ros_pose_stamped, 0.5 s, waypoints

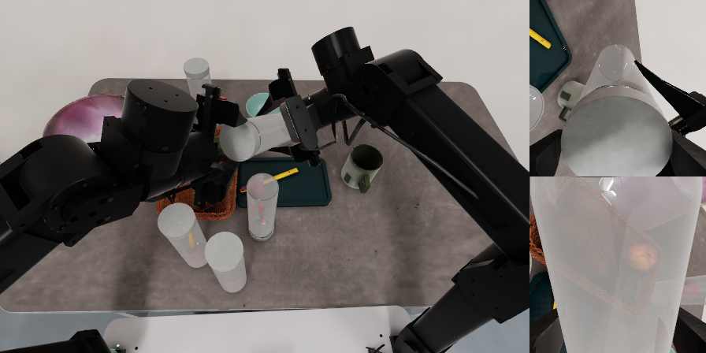R 362 -24 294, 22 68 -69, 76 32 56, 62. L 292 29 352, 66 -51 -55, 53 -20 82, 66. Camera 12 8 700, 53 -4 -85, -5 -100 2
right_pose: {position: {x: 0.3622, y: -0.0242, z: 0.2942}, orientation: {x: -0.436, y: -0.810, z: -0.385, w: 0.069}}
right_gripper: {position: 0.0621}
left_pose: {position: {x: 0.2919, y: 0.0291, z: 0.3522}, orientation: {x: 0.755, y: 0.454, z: 0.171, w: 0.441}}
left_gripper: {position: 0.0662}

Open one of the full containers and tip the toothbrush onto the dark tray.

right_pose: {position: {x: 0.3618, y: -0.0229, z: 0.2952}, orientation: {x: -0.434, y: -0.811, z: -0.387, w: 0.070}}
right_gripper: {position: 0.0205}
left_pose: {position: {x: 0.2970, y: 0.0270, z: 0.3486}, orientation: {x: 0.859, y: 0.198, z: 0.299, w: 0.365}}
left_gripper: {position: 0.0615}
